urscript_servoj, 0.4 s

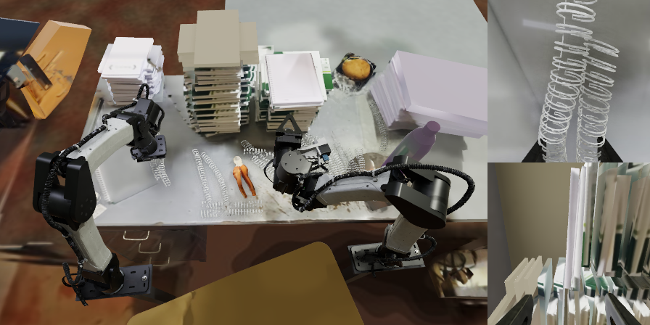R joints 60 101 51 55 73 83, 334 -135 235, 98 -22 2, 2 -3 -100, 59. L joints -19 109 82 -53 -3 -23, 372 283 63, 17 0 -99, 8 -100 1, 41. Camera -144 24 911, 48 -3 -88, -9 -100 -1
servoj([1.0552, 1.7548, 0.8838, 0.9668, 1.2765, 1.4544]) # right
rq_move(94) # right
servoj([-0.3304, 1.9013, 1.4228, -0.9304, -0.0555, -0.4013]) # left
rq_move(143) # left

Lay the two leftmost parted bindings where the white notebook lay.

servoj([1.0753, 1.7116, 0.8838, 0.9511, 1.3117, 1.4391]) # right
rq_move(92) # right
servoj([-0.0748, 1.8108, 1.3070, -0.9311, -0.0188, -0.1278]) # left
rq_move(192) # left
